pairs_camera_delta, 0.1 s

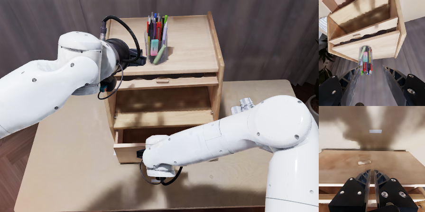R -3 159 930, 1 12 99, -100 5 0, 8. L -84 -151 697, 24 -29 93, -96 -22 18, 49. Camera 983, -3 -58 -81

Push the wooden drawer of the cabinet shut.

R: position x=+1 y=-28 z=+18 rotation rx=+2.1 ry=+0.2 rz=+0.4 grip=-1 | L: position x=-19 y=+12 z=-10 rotation rx=+0.1 ry=-0.1 rz=-0.1 grip=+1
